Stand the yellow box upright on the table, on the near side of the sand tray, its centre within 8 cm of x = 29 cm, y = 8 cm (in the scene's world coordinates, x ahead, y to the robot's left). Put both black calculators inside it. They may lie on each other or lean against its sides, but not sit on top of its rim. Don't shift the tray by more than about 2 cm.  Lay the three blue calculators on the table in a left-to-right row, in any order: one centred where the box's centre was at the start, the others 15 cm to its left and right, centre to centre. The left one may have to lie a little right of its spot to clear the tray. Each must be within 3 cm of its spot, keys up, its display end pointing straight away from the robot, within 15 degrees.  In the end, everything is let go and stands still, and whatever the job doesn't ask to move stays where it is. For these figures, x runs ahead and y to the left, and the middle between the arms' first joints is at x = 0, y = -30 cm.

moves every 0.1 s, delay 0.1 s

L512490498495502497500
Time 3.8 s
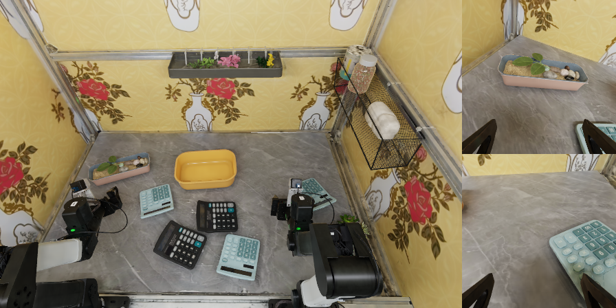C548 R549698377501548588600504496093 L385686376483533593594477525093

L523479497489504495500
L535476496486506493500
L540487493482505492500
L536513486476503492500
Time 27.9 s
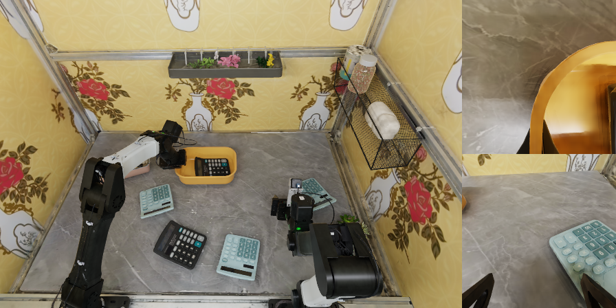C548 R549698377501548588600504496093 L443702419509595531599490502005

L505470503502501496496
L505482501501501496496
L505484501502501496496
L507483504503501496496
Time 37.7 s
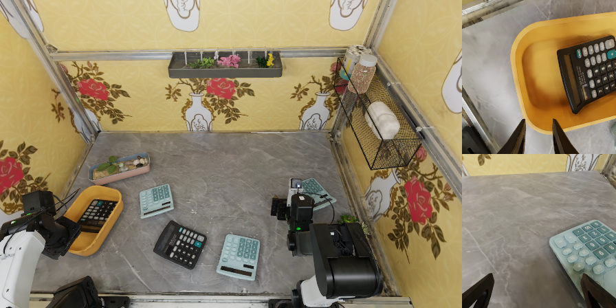C548 R549698377501548588600504496093 L377686333481594527546484587029

L542500506501525490500
L542500506501526490500
L542500507501526490505
L542500508501526490505
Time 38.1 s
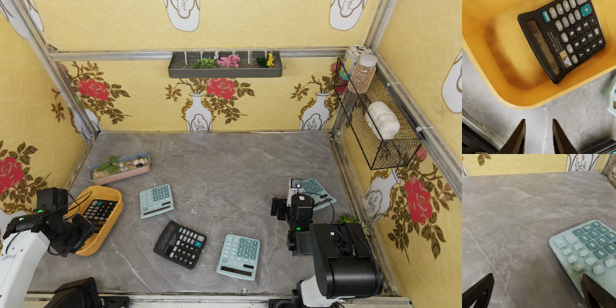C548 R549698377501548588600504496093 L389686334496595530565479573031

L541500508502526490500
L541501508502526490500
L541502509502526490500
L541502511503527489500
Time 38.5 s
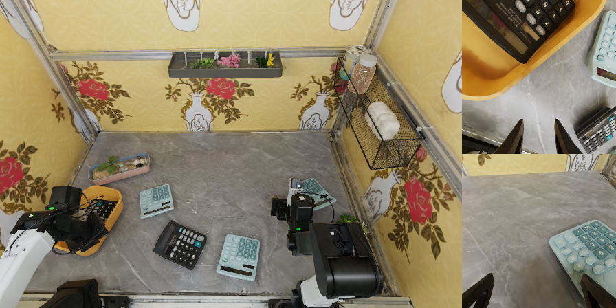C548 R549698377501548588600504496093 L401686336511595529580474554034

L541501512504526489506
L541501513505526488506
L541501512505527488506
L541502513505527488500
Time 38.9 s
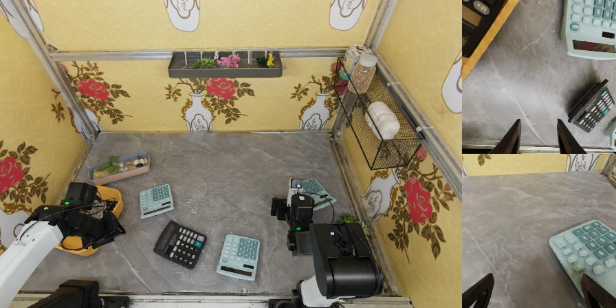C548 R549698377501548588600504496093 L412688338526594522588468534041

L542502512506527488500
L542501513507527487500
L531498511506520489500
L528499510506518490500
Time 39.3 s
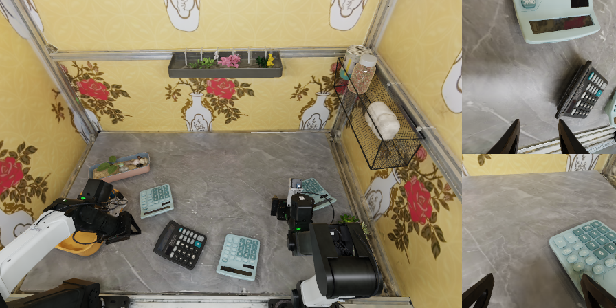C548 R549698377501548588600504496093 L422691339538591515591460512042

L527499509506518490500
L528501508505518490500
L522499506504514491500
L519499506505512492500
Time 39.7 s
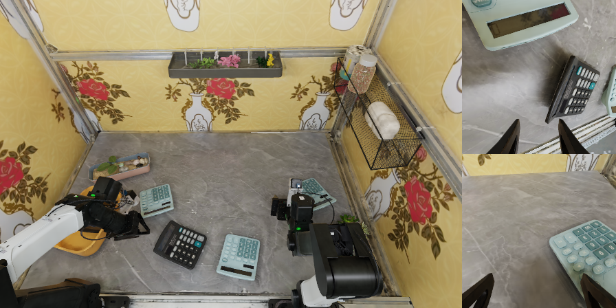C548 R549698377501548588600504496093 L428693341545589510589455499042

L518498505505511492500
L518500505504511492500
L517501504503510493500
L516500504503510493500
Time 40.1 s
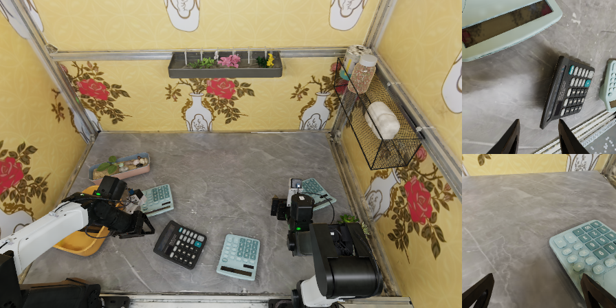C548 R549698377501548588600504496093 L431694342548587508588453492042

L516500504503510493500
L515499504503510493500
L513498503503508493500
L510497502503506494500
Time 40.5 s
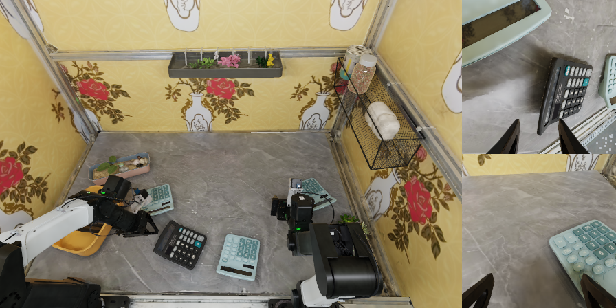C548 R549698377501548588600504496093 L433695342550586505586451486042

L508496501503504494500
L507497500502503495500
L507497500502503495500
L507497499501503495500
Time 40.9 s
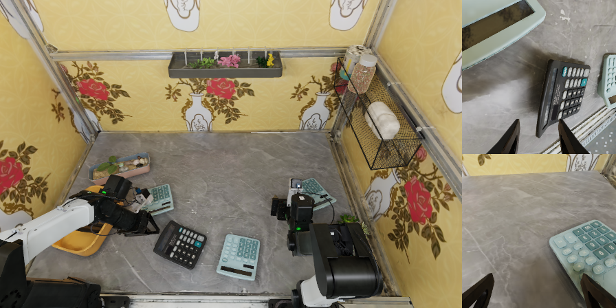C548 R549698377501548588600504496093 L434695343552585505585450484042

L506498499501503496500
L504499499501502498500
L502501499
L500501498
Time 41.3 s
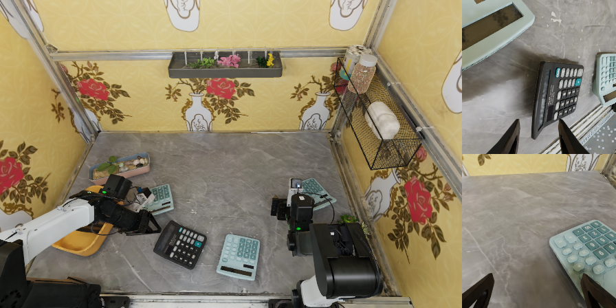C548 R549698377501548588600504496093 L436694343555584505583447481042

L499502498
L499502498
L499502498
L499502498
L499501498
hold
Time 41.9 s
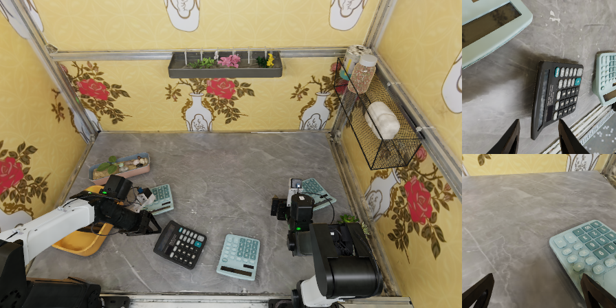C548 R549698377501548588600504496093 L436694343555584505583447481042

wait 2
L506510498500498500500
L512521495499497500500
L515526497499497500500
L514525505501496500500
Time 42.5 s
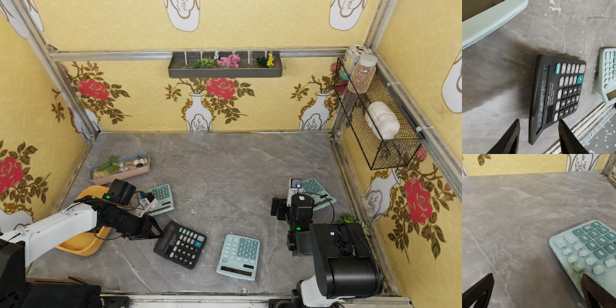C548 R549698377501548588600504496093 L439699338555584503582447481042

L513520513502496500500
L512518513502496500500
L508516512502496500500
L504515510502497501500
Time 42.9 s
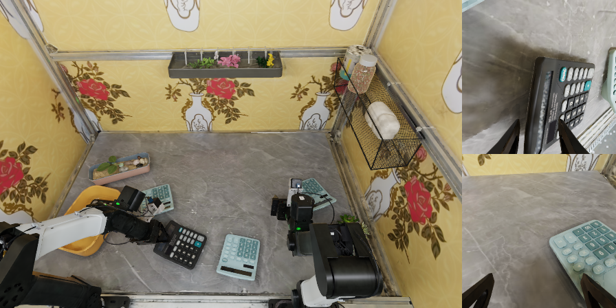C548 R549698377501548588600504496093 L443705340555583504582446482042

L499512509501497501500
L496509508
L496506506501498501475
L498505504500499501475
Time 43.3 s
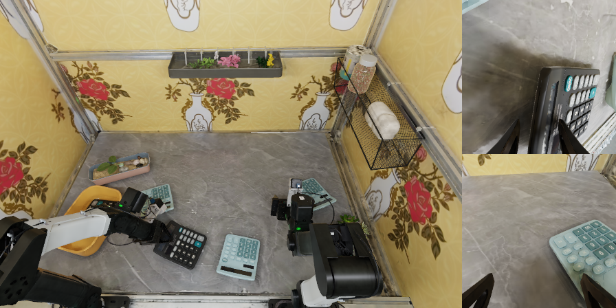C548 R549698377501548588600504496093 L443707341556583505582446482030

L499499503500499501470
L497497500499497505478
L495493498498496508482
L492494496497495512486
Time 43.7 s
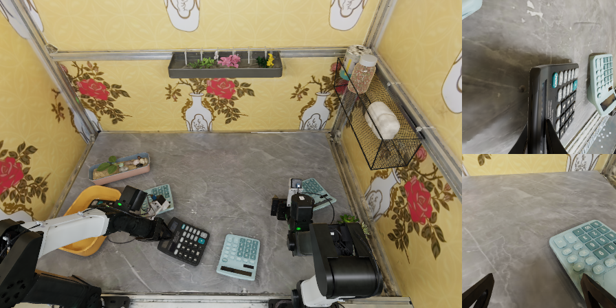C548 R549698377501548588600504496093 L449700342565576506575437478012

L492494494496495514490
L492495493495494515493
L498488491495494512493
L504483491495494509493
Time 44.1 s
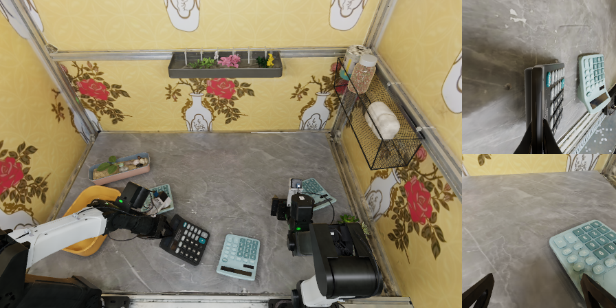C548 R549698377501548588600504496093 L451695340560579507578442477008

L501476494495495507493
L499468499496495505493
L498471504499496502493
L499479504500497501493
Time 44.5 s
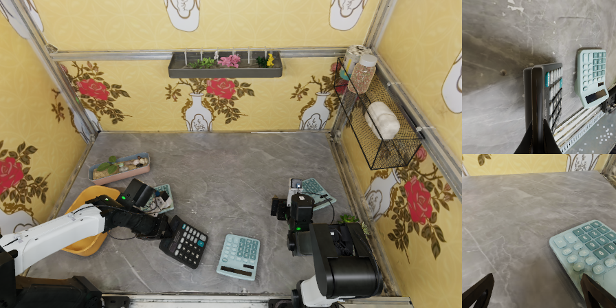C548 R549698377501548588600504496093 L451688338555583505583447481008

L498490502
L499494503
L501492506
L502491507502498499493
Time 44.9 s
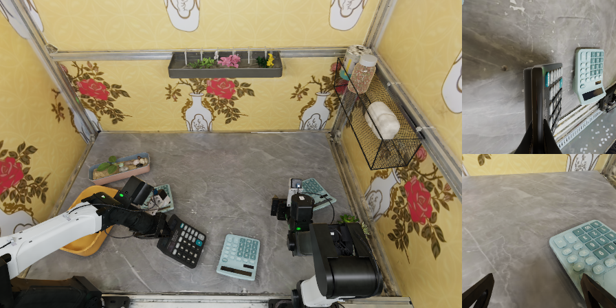C548 R549698377501548588600504496093 L450688337553585504584448483008

L503492507502498499493
L502495505
L501497503
L500499502
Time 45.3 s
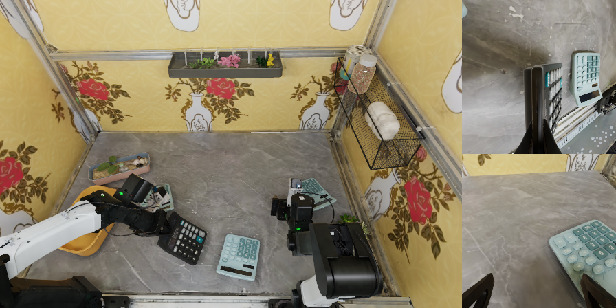C548 R549698377501548588600504496093 L451686338554584506584448484008

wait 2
L493488503501494499493
L485477505501487499493
L475471507502480499493
L467471509502476499493
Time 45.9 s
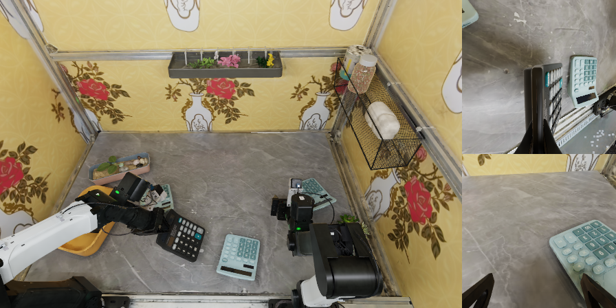C548 R549698377501548588600504496093 L448680340554583513584447490008

L461481508500475500493
L457488508498474501493
L456491508498474501493
L456492508498475500493
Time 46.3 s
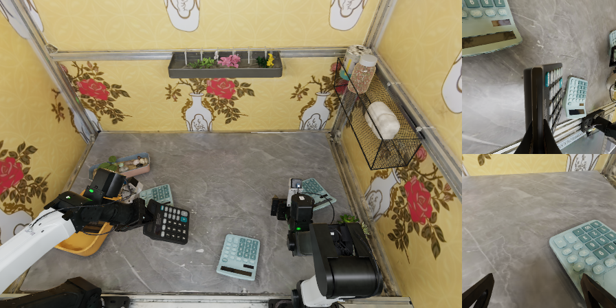C548 R549698377501548588600504496093 L435673344549582529583446512008

L457493508499475500493
L457494509499476500493
L457495509500476500493
L456495510500476500493
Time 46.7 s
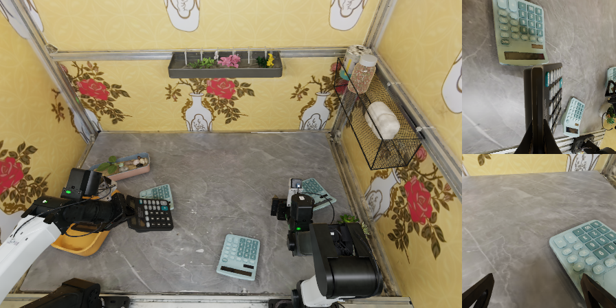C548 R549698377501548588600504496093 L421671348540582541576445534008

L456495510501476500493
L456496510501477500493
L456497511502477500493
L455497511502477500493
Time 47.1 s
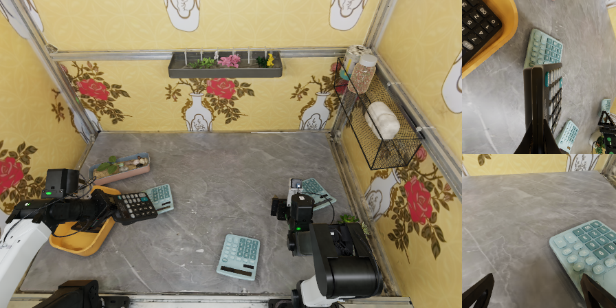C548 R549698377501548588600504496093 L407670351528581551564445553008

L456497512502477500493
L455497514503476500493
L455497516504476500493
L454499517504476500493
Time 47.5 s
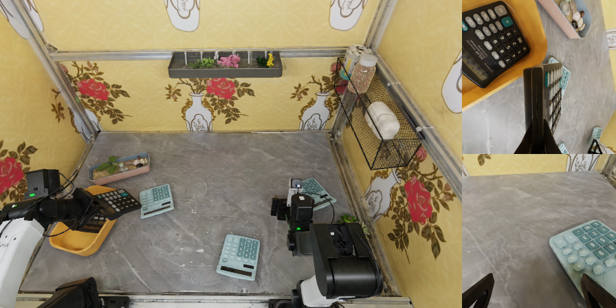C548 R549698377501548588600504496093 L393670353515581556547444568008

L454500518504476501493
L453501518504475501493
L455504517505475501493
L455506516505474502493
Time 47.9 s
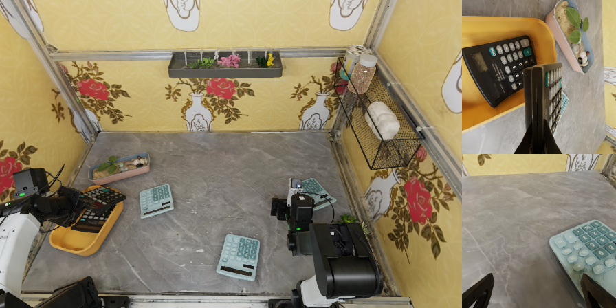C548 R549698377501548588600504496093 L380671357501581558528444578008

L468514510505482502493
L480524503503489502493
L489531497501494501493
L492531496501497501493
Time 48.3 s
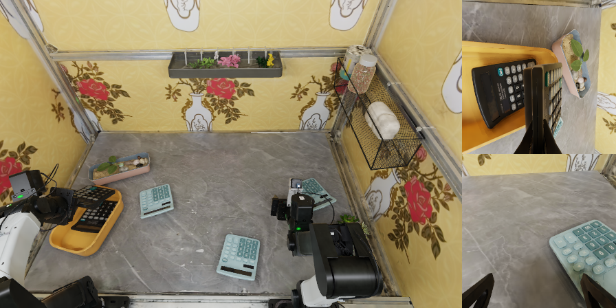C548 R549698377501548588600504496093 L374677358493580559517442580008

L492528500503498502493
L493527503504499503493
L495523504504500503493
L495518504503500503493
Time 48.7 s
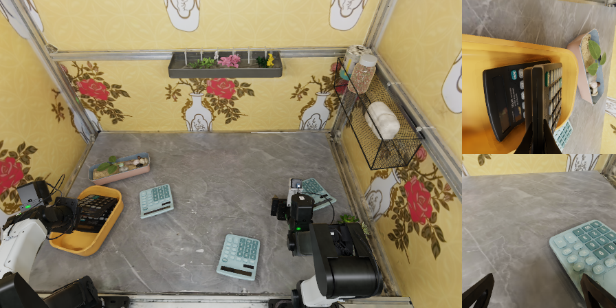C548 R549698377501548588600504496093 L373686357492580559515443580008

L494517501503500503493
L494519496502500503493
L494523492501500502514
L495522492501501502506
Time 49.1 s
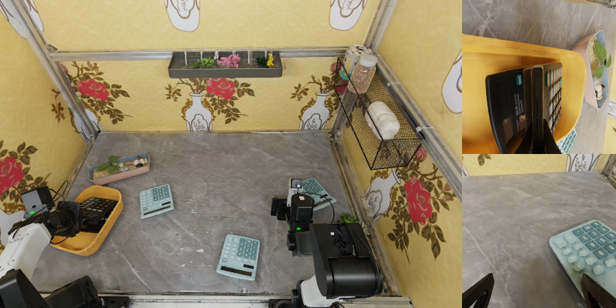C548 R549698377501548588600504496093 L372690356491579560515441580009

L497518493501501502506
L499514495
L499509498501502502508
L499508499501502502508
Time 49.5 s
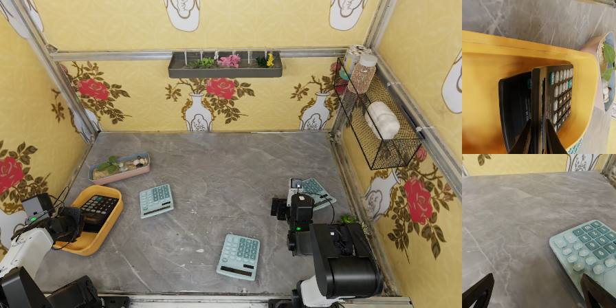C548 R549698377501548588600504496093 L371694355490579560515441580019

L500508498501502501512
L501509496500501501508
L502505491
L503501487
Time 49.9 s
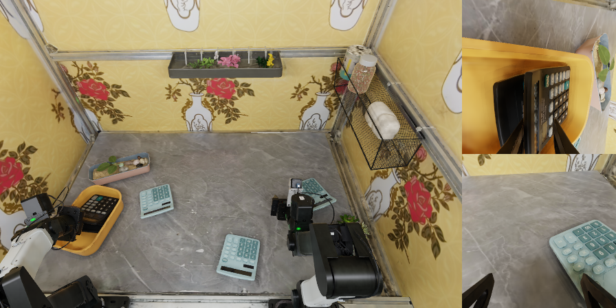C548 R549698377501548588600504496093 L370692356490577563516439578030

L504495481
L506493478496502499500
L507487478495502499500
L507482479495502499500
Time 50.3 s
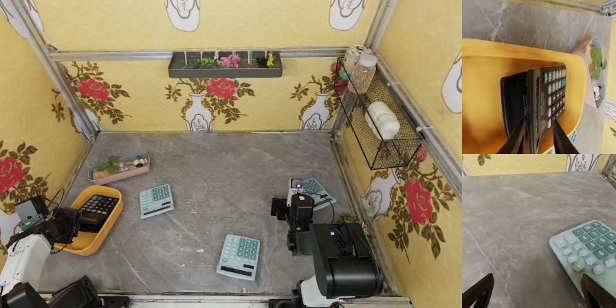C548 R549698377501548588600504496093 L370687352488576564516438577030

L507482481496502499500
L507486482495502498500
L507498486494502497500
L506505490494502497500
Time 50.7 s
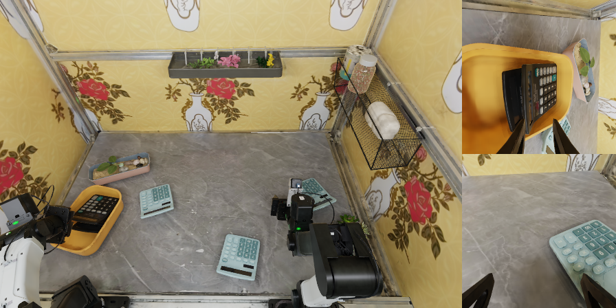C548 R549698377501548588600504496093 L371678349488576564516438576030

L505510492495502498500
L503509494496502499500
L502507495497501499500
L502507496497501499500
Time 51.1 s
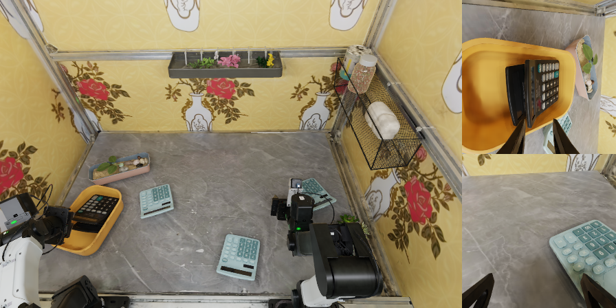C548 R549698377501548588600504496093 L372679347489577563516439578030

L501506496
L501505497
L501504498
L501503499
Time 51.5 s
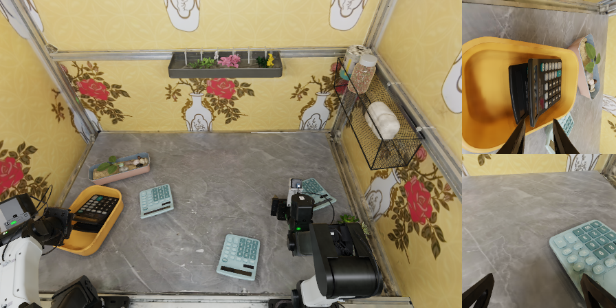C548 R549698377501548588600504496093 L372680347490578562516440579030

L501503500
L501503500
L501502500
L501502500
L501502500
L500502499
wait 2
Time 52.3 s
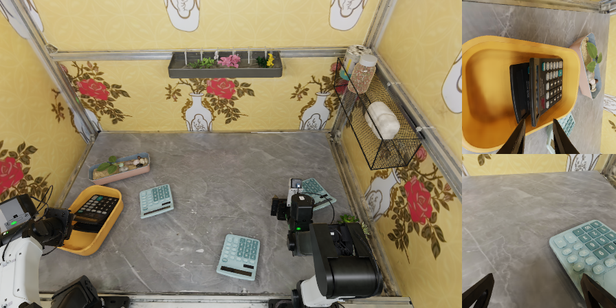C548 R549698377501548588600504496093 L372680346490578561516441579030

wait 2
L505498502502507505500
L509496504503513509500
L512494505505518513500
L513490508507521516500
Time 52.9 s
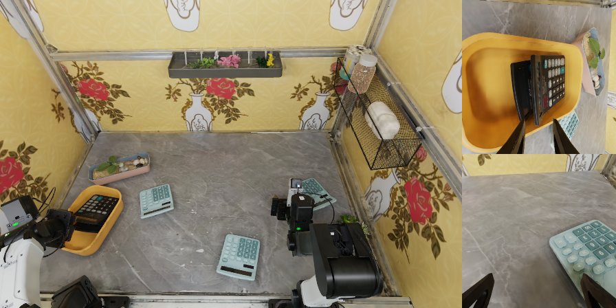C548 R549698377501548588600504496093 L374681346491578562525441577030

L512490508508522517500
L512491509508523517500
L511492509508523518500
L512491509508523518500
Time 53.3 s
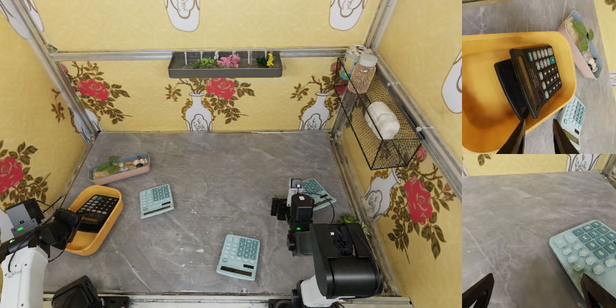C548 R549698377501548588600504496093 L378680347494573568549442566030

L512491509508523518500
L512490509508524518500
L512491509509524518500
L513492509509524518500
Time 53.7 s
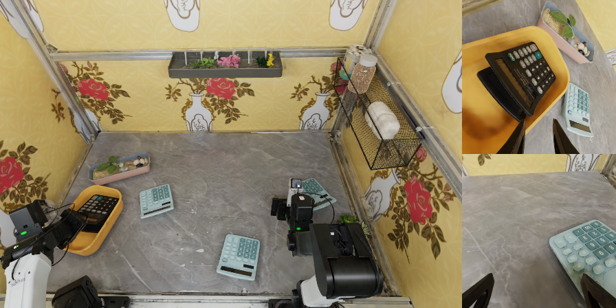C548 R549698377501548588600504496093 L382679348499568573570448549030

L514493509509524518500
L514491509509524518500
L513490509510524519500
L513491509510524519500
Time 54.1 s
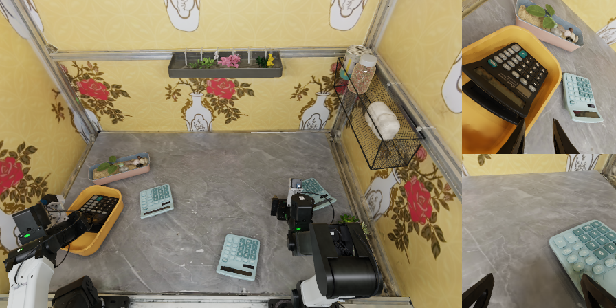C548 R549698377501548588600504496093 L386679349505565576585457530030

L513492509510525518500
L513492509510525518500
L514492509510525518505
L514494508510525518505
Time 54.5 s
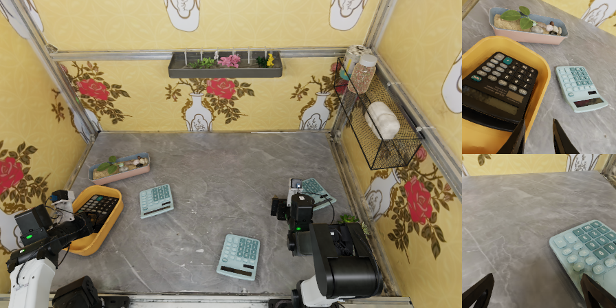C548 R549698377501548588600504496093 L389679350513561578595471507032

L515495508509525518500
L515496508509525517500
L515496508509525517500
L514496508510525517500
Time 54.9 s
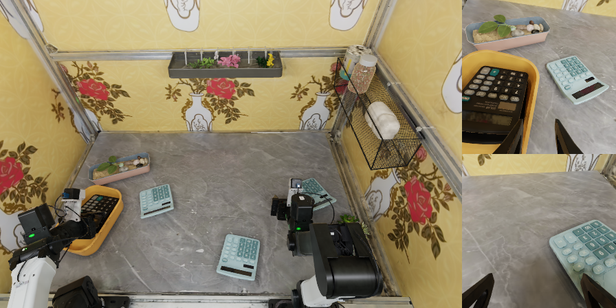C548 R549698377501548588600504496093 L393680351521560577598486484034

L515496507510525517500
L515496507510525517500
L516497507510525517500
L515497507510525517500
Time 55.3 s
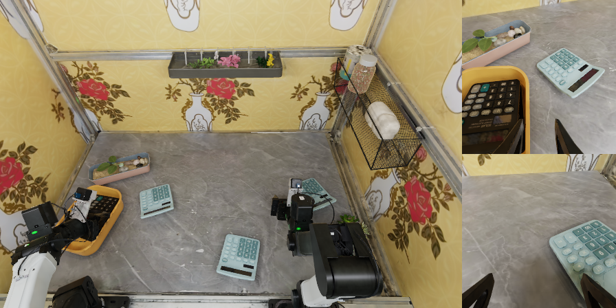C548 R549698377501548588600504496093 L397681353530559575593502462034

L515497507510525517505
L514496507510524517505
L514495508511524517500
L514494508511524516500
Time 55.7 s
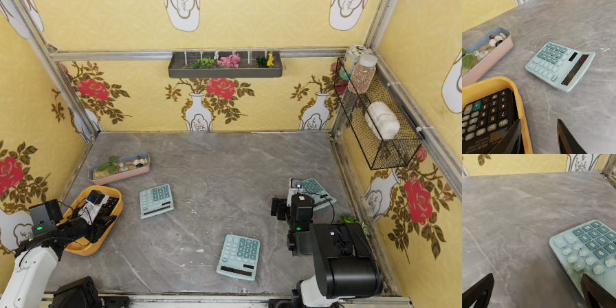C548 R549698377501548588600504496093 L401684353537561570580517443039

L513493509512525516500
L513492510512525516500
L513491511513525516500
L513490512513525516500
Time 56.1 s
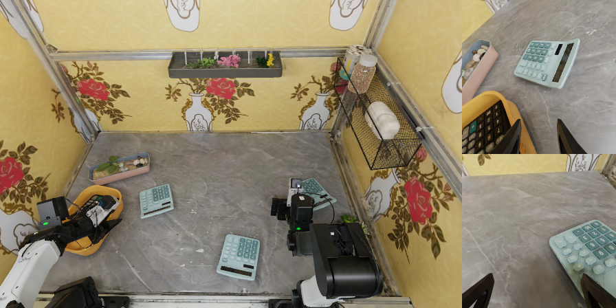C548 R549698377501548588600504496093 L404686354543564563562530427039

L513492511513524516505
L513494511512524516505
L513496511512524516500
L511497512512523516500
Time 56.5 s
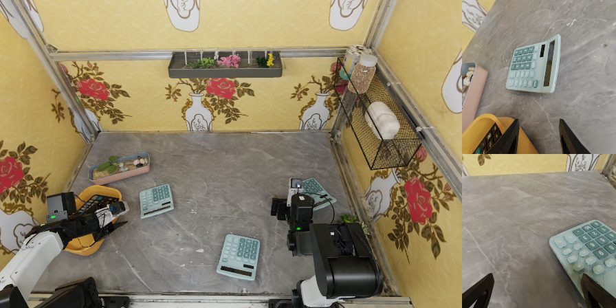C548 R549698377501548588600504496093 L409689354549567556538541417044

L509500513511522516500
L508501513511521515500
L505499512510516513500
L504497511509513510500
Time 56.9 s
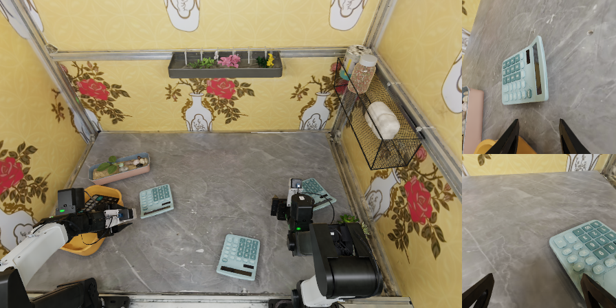C548 R549698377501548588600504496093 L412692356551570549514550414044

L503496511508510508500
L503498511507509507500
L503499511506509507500
L503499511506508507500
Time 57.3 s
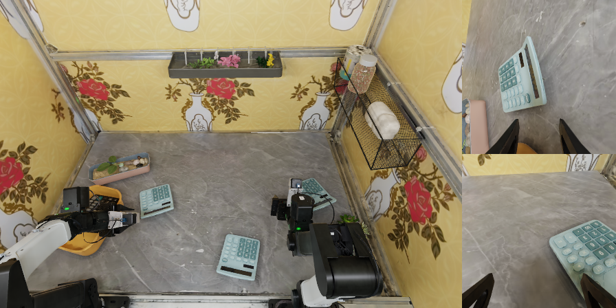C548 R549698377501548588600504496093 L413694357551572547502554416044

L503498510505507506500
L502495510505505504500
L501493509504503502500
L500491508504502501500
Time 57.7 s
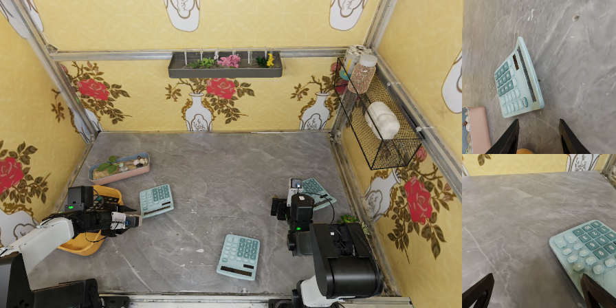C548 R549698377501548588600504496093 L414696357550573546495555417044

L500491508503501500500
L501491508503501500500
L501491508503501500500
L501493506
